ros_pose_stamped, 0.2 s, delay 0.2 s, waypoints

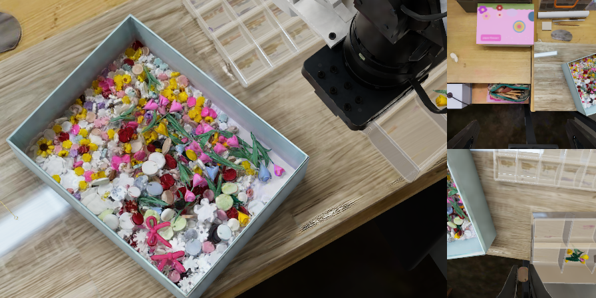R 257 -166 98, 5 4 -100, 16 -99 -3, 13. L 273 278 313, 46 2 -89, 2 -100 -1, 95. Camera 58 74 844, 27 -15 -95, -50 -87 0
right_pose: {position: {x: 0.2574, y: -0.1660, z: 0.0984}, orientation: {x: -0.996, y: -0.081, z: -0.027, w: 0.020}}
right_gripper: {position: 0.0130}
left_pose: {position: {x: 0.2730, y: 0.2782, z: 0.3125}, orientation: {x: -0.972, y: -0.009, z: -0.237, w: 0.006}}
left_gripper: {position: 0.0946}

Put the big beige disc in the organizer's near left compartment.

right_pose: {position: {x: 0.2238, y: -0.2044, z: 0.0784}, orientation: {x: -0.996, y: -0.070, z: 0.058, w: 0.001}}
right_gripper: {position: 0.0111}
